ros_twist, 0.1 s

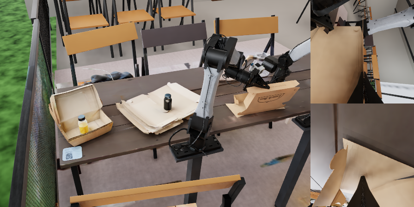R 207 -183 16, 1 26 -97, -93 -35 -10, 0. L 117 -78 172, -67 -70 -25, -34 0 94, 2. Camera -747 732 831, 78 -25 -57, -31 -95 0

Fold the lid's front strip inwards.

right_twist: {linear: {x: -0.004, y: 0.002, z: 0.000}, angular: {x: 0.00, y: 0.00, z: 0.00}}
right_gripper: {position: 0.000}
left_twist: {linear: {x: 0.000, y: 0.046, z: 0.008}, angular: {x: 0.08, y: -0.33, z: -0.08}}
left_gripper: {position: 0.014}
